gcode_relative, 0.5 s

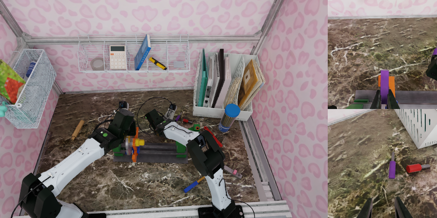R 467 -111 68, 67 -33 -66, -47 -88 -4, 32. L 381 97 213, 74 -8 -67, -8 -100 3, 9. Camera -88 -45 979, 57 -3 -82, -5 -100 0

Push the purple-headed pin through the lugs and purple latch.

T1 G91 G1 X4.3 Y-10.3 Z-11.6 A0.8 B1.0 C-2.4 S33.0
T2 G91 G1 X0.0 Y0.0 Z0.0 A0.0 B0.0 C0.0 S0.0
